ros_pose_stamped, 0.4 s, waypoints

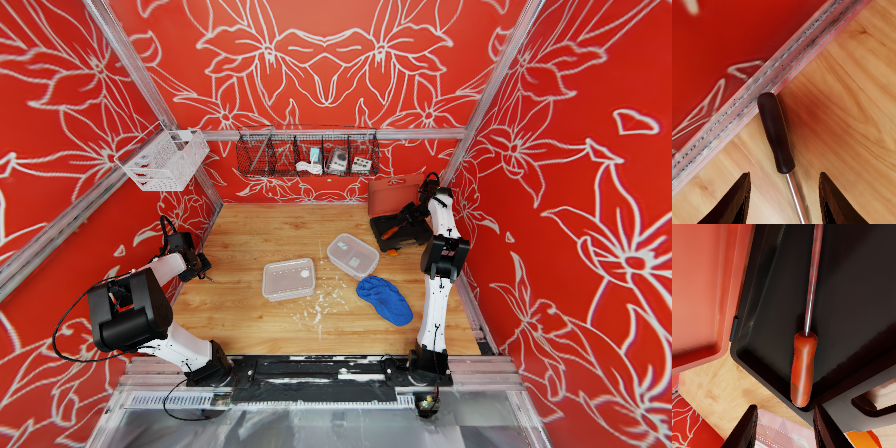R 539 -343 95, 30 39 -87, -69 -54 -48, 38. L 330 505 48, 29 41 -86, 71 -70 -10, 50. Camera -61 -56 790, 65 0 -76, 0 -100 -1
right_pose: {position: {x: 0.5394, y: -0.3434, z: 0.0950}, orientation: {x: -0.875, y: 0.410, z: -0.055, w: 0.250}}
right_gripper: {position: 0.0375}
left_pose: {position: {x: 0.3300, y: 0.5053, z: 0.0485}, orientation: {x: -0.896, y: -0.360, z: -0.218, w: 0.143}}
left_gripper: {position: 0.0495}

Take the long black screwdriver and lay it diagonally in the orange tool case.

right_pose: {position: {x: 0.5401, y: -0.3431, z: 0.0946}, orientation: {x: -0.874, y: 0.414, z: -0.050, w: 0.250}}
right_gripper: {position: 0.0373}
left_pose: {position: {x: 0.3349, y: 0.5163, z: 0.0597}, orientation: {x: -0.824, y: -0.469, z: -0.278, w: 0.158}}
left_gripper: {position: 0.0503}
